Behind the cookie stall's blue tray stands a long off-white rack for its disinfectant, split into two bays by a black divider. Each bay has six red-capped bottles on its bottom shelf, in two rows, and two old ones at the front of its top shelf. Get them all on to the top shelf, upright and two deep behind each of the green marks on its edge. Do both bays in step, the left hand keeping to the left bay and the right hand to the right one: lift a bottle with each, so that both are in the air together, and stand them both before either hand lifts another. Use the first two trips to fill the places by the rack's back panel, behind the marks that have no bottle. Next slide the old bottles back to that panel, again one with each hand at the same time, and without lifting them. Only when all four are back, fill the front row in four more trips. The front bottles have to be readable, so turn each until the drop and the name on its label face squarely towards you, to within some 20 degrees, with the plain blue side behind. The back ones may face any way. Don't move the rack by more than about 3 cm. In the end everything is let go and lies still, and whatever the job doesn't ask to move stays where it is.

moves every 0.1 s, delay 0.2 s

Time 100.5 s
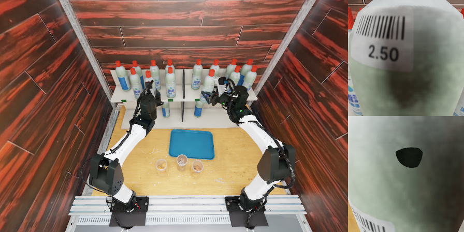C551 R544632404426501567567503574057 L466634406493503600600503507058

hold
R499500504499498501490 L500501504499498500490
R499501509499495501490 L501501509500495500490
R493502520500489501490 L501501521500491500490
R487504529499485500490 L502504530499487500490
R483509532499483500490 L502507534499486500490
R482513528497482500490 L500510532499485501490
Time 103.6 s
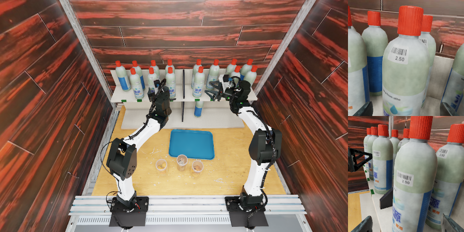C551 R549637412410495543543493590073 L472636412469494595595494531072

R509553467485500500500 L508560480488501507500
R507546478486500500500 L507550485489501507500
R506549483487500500500 L507550487490501506509
R506555485487500500500 L506552487490502506509
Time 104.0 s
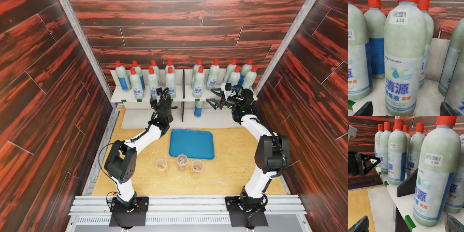C551 R552643402410495543543493590080 L475646406471495596596496529072

R508567483486500501500 L508561485490502507505
R507556488486500501500 L507554489489502507500
R506555494487500501500 L507554495490501507500
R506557499487500501500 L507558500490501507500
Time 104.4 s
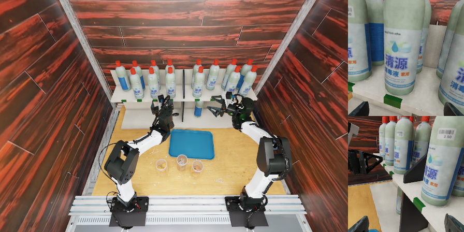C551 R554653397410495543543493590080 L477653403473495596596495527081

R507572502485500501500 L509572502488501508500
R506570504482500501500 L509572503486501510500
R504560503481500501500 L507561502485501510500
R504557505482499501500 L505558504487501509500
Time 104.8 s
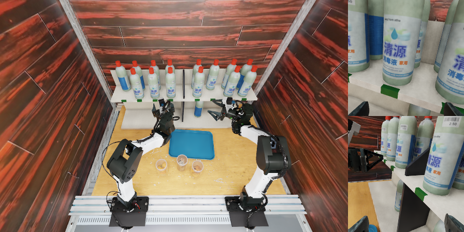C551 R556661397410492543543489590080 L478659403474493596596493526081

R505565508483499502500 L506563508487501509500
R508581512481499502500 L507576513486501510500
R506572509480500502500 L505571510485501510500
R503553504481500502500 L503556506486501509500
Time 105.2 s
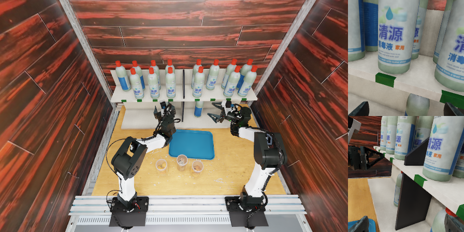C551 R557669399409492542542488590080 L480666405474492596596492526081

R503548506484499502500 L502551508488501508500
R505560512483499502500 L502559513489501508500
R507574519482499502500 L503571519487501509500
R506567515480499501500 L501566515486501509500
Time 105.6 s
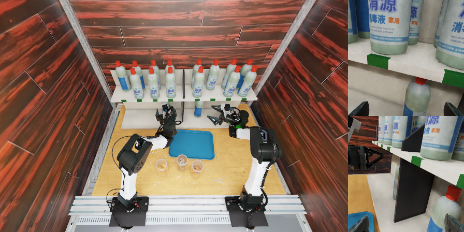C551 R558675402409491541542487590080 L481671407474492596596492526081

R506559518482499501500 L501561514487501509500
R506553523483498501500 L503556514489501508500
R507558530483498501500 L505560517489502507500
R507561531479499501500 L505566516487502509500
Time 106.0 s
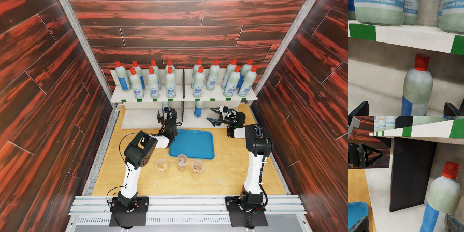C551 R560685409409491540541487590080 L482680412473493596596493526081

R505557528478499501500 L504564513486502509500
R504550525478498501500 L504557511487502509500
R503547520478499501500 L502552508487502508500
R503549516476499501500 L501550507487501508500
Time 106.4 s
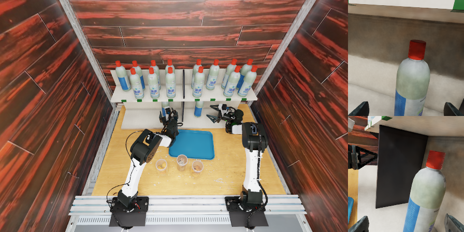C551 R561689419408490538539484591080 L484688416474493596596493525081

R502550513475499500500 L500551506487501509500
R501549512476499500500 L500551505486501509500
R502549511477500501500 L500552504486501509500
R502547511476500501500 L499551504486501509500
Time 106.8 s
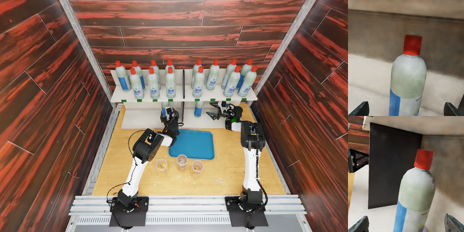C551 R562690423407492537537484591080 L486690418474492596597492525081

R502545510476501502500 L499548503486501509500
R501543510476501502500 L499549503485501509500
R501543511476501502500 L500550503485502509500
R501542509477501502500 L500550503485502509500
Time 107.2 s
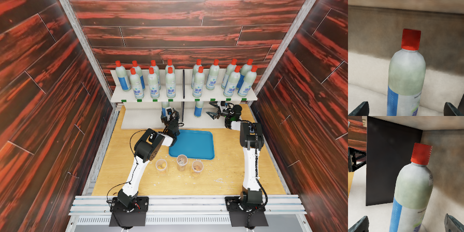C551 R562691426407493535536485592080 L486692419474492596597492525081

R501542506477502502500 L499551502485502510500
R500542503478502502500 L498550501485501510500
R501542502478502502500 L498547501485501509500
R501542502478502502500 L498546501486501509500
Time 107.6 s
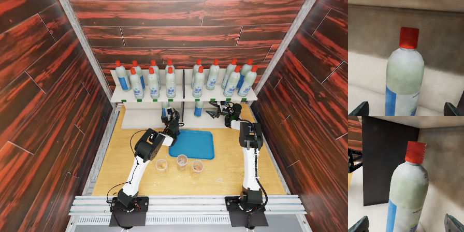C551 R562691427407494535536486592080 L487693419475492597597492524081

R501542502479502502500 L498546501486501509500
R500540502479501502500 L498543500486501509500
R500536501481501501500 L498534499488500508500
R500527500485501501500 L498522498491500506500
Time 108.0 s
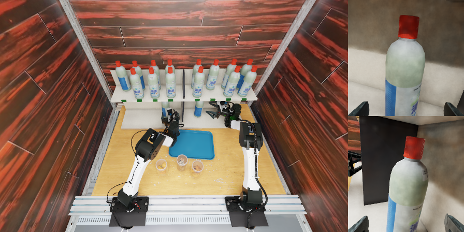C551 R562695428407495536537491593080 L486699420476495597597496524081

R500515500490501501500 L499515498494500504500
R500508500494500500500 L499510498496500503500
R500504500497500500500 L499505499
R500502499
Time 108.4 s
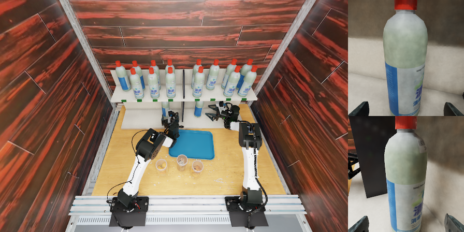C551 R562701428408499538538502592080 L486704419476501597597502524081

hold
hold
hold
R500498500
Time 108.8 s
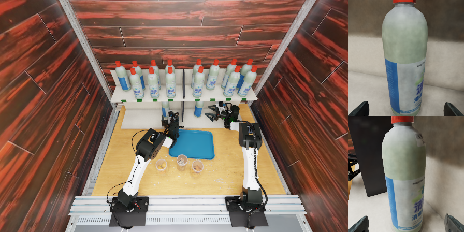C551 R562702428408499538538505592080 L486704419476502597597504524081

hold
R500498500
R500498500
R500498500
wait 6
R491500501500496500500 L495502508500497500500
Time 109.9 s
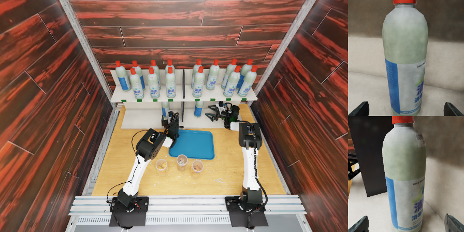C551 R562702428408499538538504592080 L486704419476502597597503524081

R483501502500492500500 L491504515500495500500
R474503508500488500500 L488503528500493500500
R465507511498486500500 L487500536500492500500
R463508509496486500500 L489497535500493500500
R466509506495489500500 L491498529499495500500
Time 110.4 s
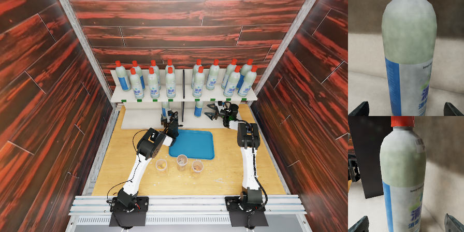C551 R558701432405498531531499595080 L483706426472501596596503528081

R475507504494493500500 L493500521497497501500
R482504504495496500500 L496500516497499501500
R487503503495498500500 L498499513
R488502502496498500500 L499498511
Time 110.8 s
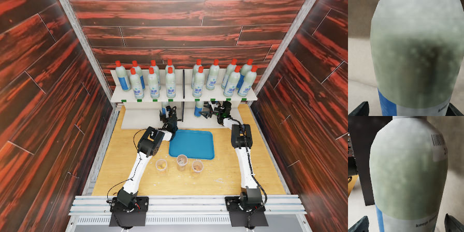C551 R548703434403498523523500597080 L479706433467501595594503533081

R490503501496499500500 L500498509
R491503500497499500500 L502497507
R494503500497499500465 L503497506500500500466
R496503501497499500465 L504496505500500499466
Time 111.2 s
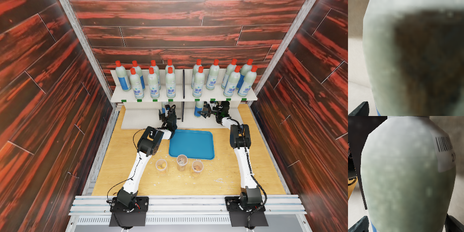C551 R546702434402498521521501598080 L478707435467502594594504533081

R497503501497500500482 L502496503500499499480
R498503501497500500488 L502497503500500499489
R497503502497503500488 L503496502500502499489
R496502504497505500489 L503495502500504499489
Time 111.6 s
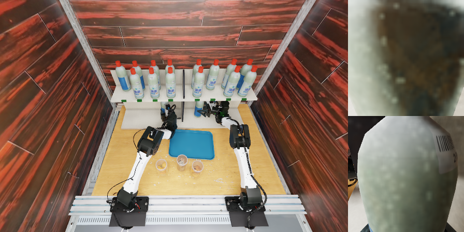C551 R546703434402499521521502598058 L479707436468502595595504532059

R497502506497512500490 L504495502501509499490
R497502507497518500490 L506495501501514499490
R498502508497524500490 L507495501500519499490
R500502509498526500490 L507495500500522500490
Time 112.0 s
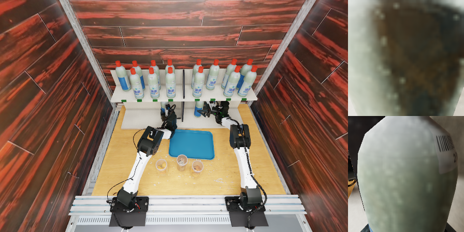C551 R546703434404499527527502596058 L479707436471502596596504529059

R501502508498527500490 L506496500499522500490
R503502508498527500490 L507496500499522500490
R504502508498525500490 L506496500499519500490
R504502507498522500490 L506496499499517499490
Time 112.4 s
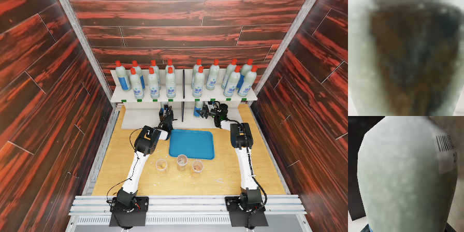C551 R545702434412499547547502588058 L479707437489502599599503511059

R505502506498517500490 L506496498499513500490
R505502505498514500490 L505496498499510500490
R506502504497510500524 L505495497499506500524
R506502503497507500524 L505495497498505499524
